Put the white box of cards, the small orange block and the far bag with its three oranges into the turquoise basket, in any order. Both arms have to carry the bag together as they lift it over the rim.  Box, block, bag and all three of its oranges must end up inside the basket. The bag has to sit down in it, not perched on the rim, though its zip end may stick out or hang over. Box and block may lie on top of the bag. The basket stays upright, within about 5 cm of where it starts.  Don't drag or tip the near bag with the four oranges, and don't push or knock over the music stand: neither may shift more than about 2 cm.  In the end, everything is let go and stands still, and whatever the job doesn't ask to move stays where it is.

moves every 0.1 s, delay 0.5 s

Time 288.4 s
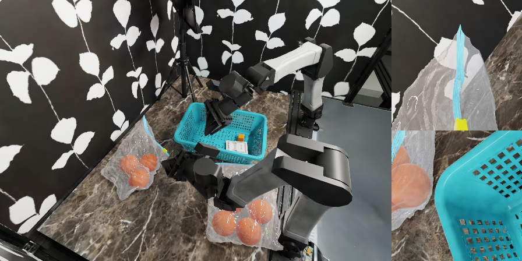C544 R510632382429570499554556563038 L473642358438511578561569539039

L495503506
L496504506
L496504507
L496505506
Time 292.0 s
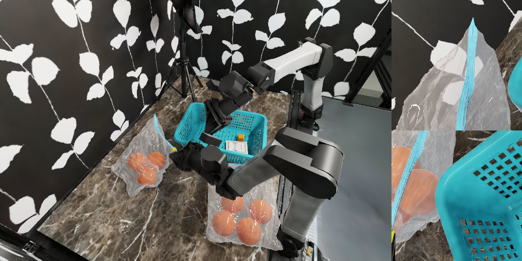C544 R510632382429570499554556563038 L477643367432511573557570542007

R476500480494507505500 L502500491501496499494
R479498483494507505500 L502500491500496499494
R482497485495506504500 L502500491500497499494
R487497488495505503500 L502500491500497499494
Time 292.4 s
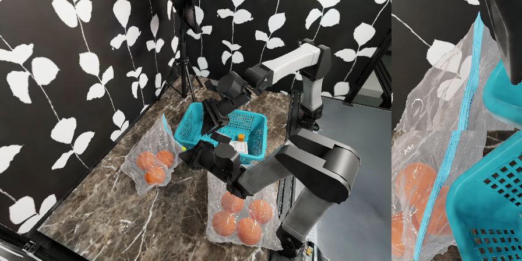C544 R506631381426568500553558561038 L484644367430511570556570544007

R489498489496503502500 L502500491501497499494
R490501490496503502500 L502500491501497500494
R490502490497502502500 L502500491500497499494
R490504490497502501500 L501500491500497499494
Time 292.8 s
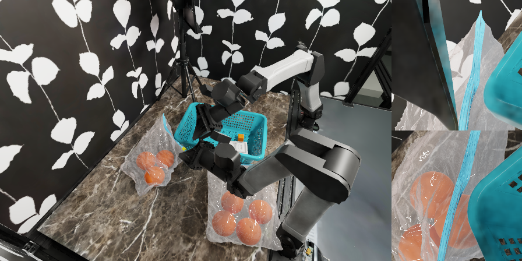C544 R499632376423564502554563556038 L484644367429511570555570545007

R490503490497502501500 L501500492
R490502490497502501500 L501500492
R493501491497501501500 L501500492
R496501492 L501500492
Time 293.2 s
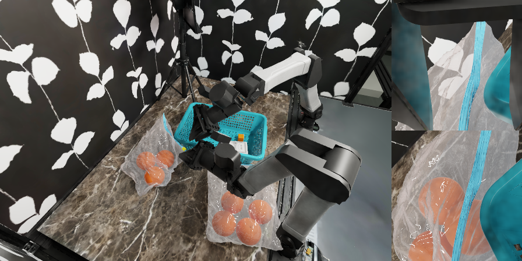C544 R495632375421562503554566552038 L484644367429511569555570545007

R497501493 L501500492
R497500493 L501500492
R498501493 L501500492
R497501493 L500500494
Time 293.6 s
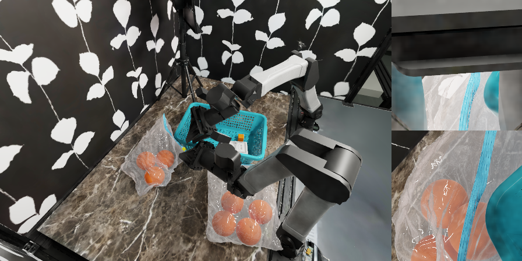C544 R493633374421561504554567551038 L484644367429511569555570545007

R497501493 L500500496
R498501493 L500500497
R498501493 L499500496
R498501493 L499500497
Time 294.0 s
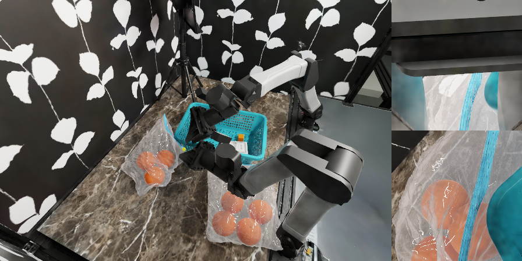C544 R493633374421561504554567551038 L484644366428512569555570546007

R498501493 L499500497
R498501493 L499500497
R498501493 L499500497
R498501493 L499500497
R498501493 L499500497
R498501493 L500500497
R498501493
R498501493
R498501493
R499500494
R499499496
R499498498
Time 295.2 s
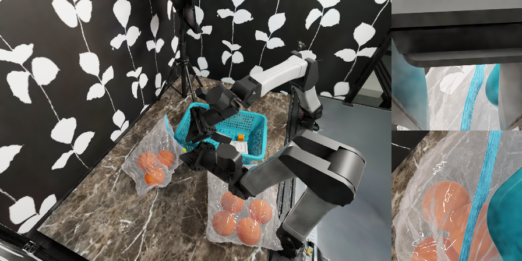C544 R493633374421561504554567551038 L485644366428512568555569546006

R499498500
hold
hold
hold
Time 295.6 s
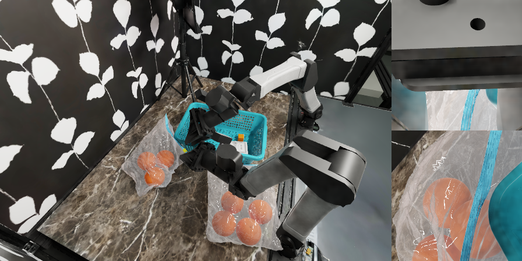C544 R492634372421561503554568550038 L485644365428512568555569547006

R490508503499506499500
R482515506498510498500
R480521509498512498500
R481522511499510498500
R483516511500507499500
R485508510500505500500
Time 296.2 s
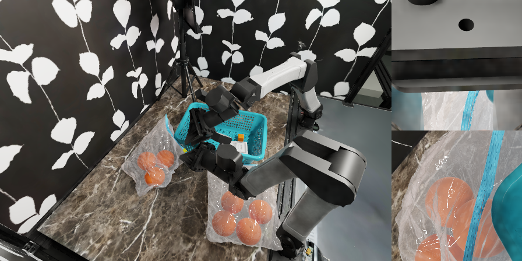C544 R492634372421561503554568549038 L485644365428512568555569547006

R488504511500504500500
R489504512500503500500
R489506513501503500500
R492507512501503499500
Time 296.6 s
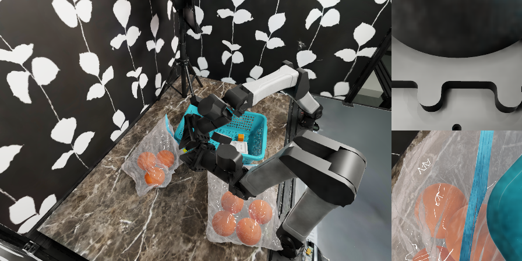C544 R486640371422563508559568543038 L485644365428512568555569547006

R492509512
R492508511
R493507512
R495505512501502499462
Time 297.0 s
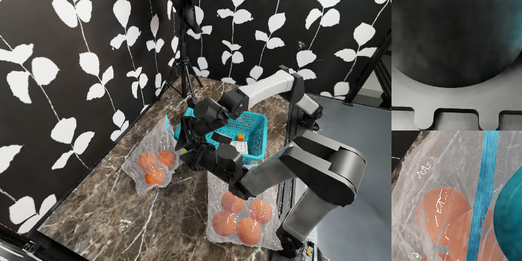C544 R483641371422562509559569542038 L485644365428512568555569547006

R497504511501502499462
R497503510501501499478
R498504510502501499492
R498504510502501499492
